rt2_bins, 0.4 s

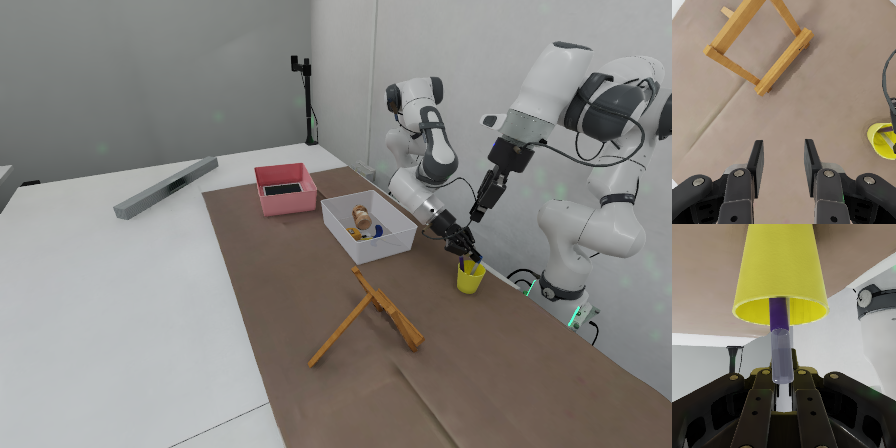R 282 293 121, -34 79 -50, -92 -39 1, 10. L 442 383 354, 31 -7 -95, -71 -68 -19, 34. Camera 1005 826 727, -38 -76 -53, -90 44 0

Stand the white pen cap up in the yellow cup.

0 128 128 128 128 128 128 255 128 128 128 128 128 128 154
